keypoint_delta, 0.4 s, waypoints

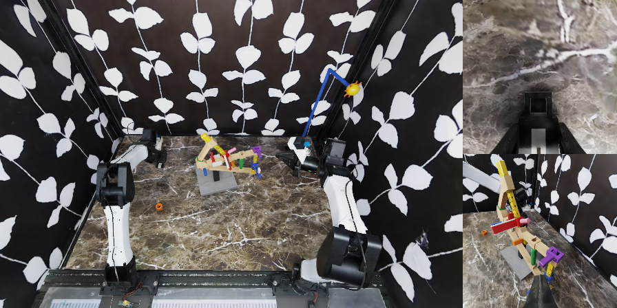R 182 595 484, -86 19 48, 46 -12 88, 0. L -363 874 684, 0 89 46, 100 0 0, 39. Camera 892, 1 77 64, 100 -1 0

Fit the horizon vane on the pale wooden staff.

R500500500500500500500500500 L506439467521474520601487519
